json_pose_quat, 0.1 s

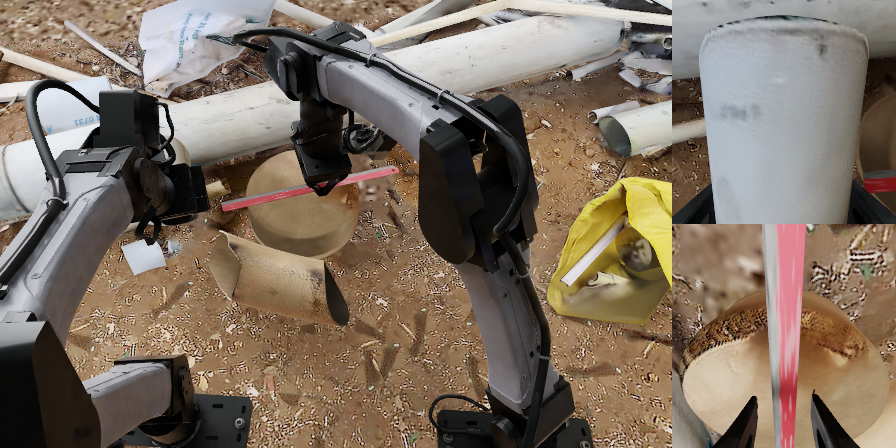R 350 57 92, 5 5 -100, -94 -34 -6, 36. L 279 274 116, 50 16 -85, 30 -95 0, 82. Camera -125 2 699, 54 3 -84, 6 -100 0
{"right": {"position": [0.350, 0.057, 0.092], "rotation": [0.033, -0.819, 0.573, -0.006], "gripper": 0.036}, "left": {"position": [0.279, 0.274, 0.116], "rotation": [0.040, -0.951, -0.146, -0.269], "gripper": 0.082}}

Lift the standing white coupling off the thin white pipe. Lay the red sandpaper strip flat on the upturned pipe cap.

{"right": {"position": [0.355, 0.057, 0.090], "rotation": [0.024, -0.820, 0.572, -0.016]}, "left": {"gripper": 0.075}}
